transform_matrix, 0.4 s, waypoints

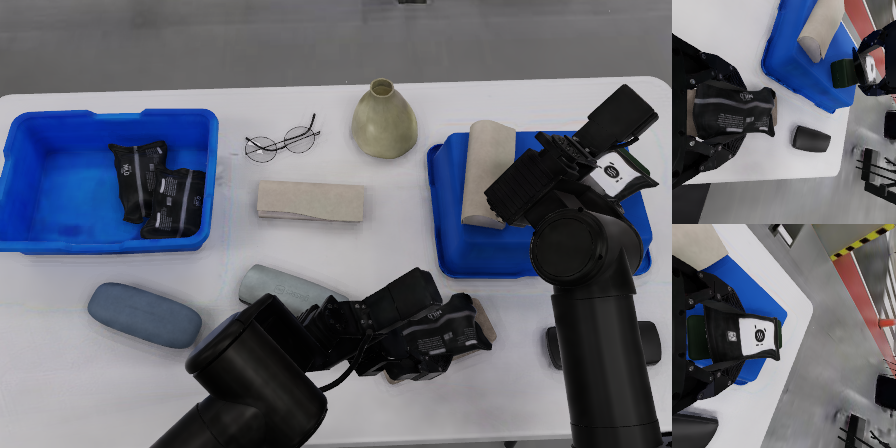R 556 -354 129, 37 -60 -71, -86 -52 0, 68. L 378 -131 49, 21 -67 -71, -95 -30 0, 65. Camera 136 7 852, 46 -1 -89, -3 -100 0
right matrix: 0.367 -0.855 0.366 0.556 -0.607 -0.518 -0.603 -0.354 0.705 -0.001 -0.709 0.129; gripper: 0.068
left matrix: 0.214 -0.954 0.210 0.378 -0.675 -0.300 -0.674 -0.131 0.706 0.003 -0.708 0.049; gripper: 0.065

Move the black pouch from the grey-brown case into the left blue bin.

right matrix: 0.366 -0.856 0.365 0.556 -0.608 -0.517 -0.603 -0.354 0.705 -0.002 -0.710 0.144; gripper: 0.062
left matrix: 0.215 -0.954 0.210 0.378 -0.675 -0.301 -0.674 -0.132 0.706 0.003 -0.709 0.064; gripper: 0.058
